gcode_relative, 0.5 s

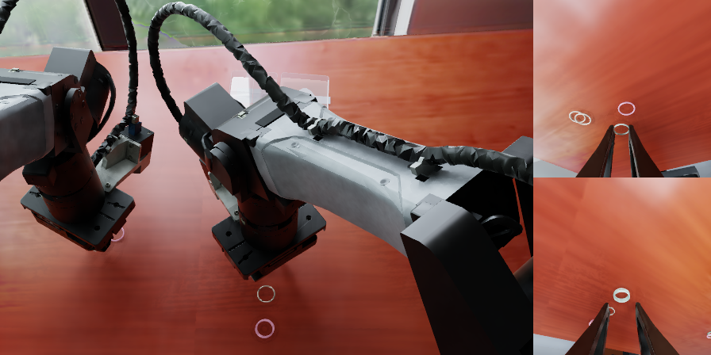R 281 -2 21, -2 -2 -100, 57 -82 0, 35. L 308 196 23, -3 1 -100, -50 -87 1, 19. Camera -1 0 696, 50 0 -87, 0 -100 0

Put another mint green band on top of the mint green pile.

T1 G91 G1 X36.3 Y-111.4 Z11.2 A-0.1 B-0.8 C-7.3 S35.1
T2 G91 G1 X-2.9 Y-98.3 Z14.4 A-0.4 B-1.2 C0.3 S16.1
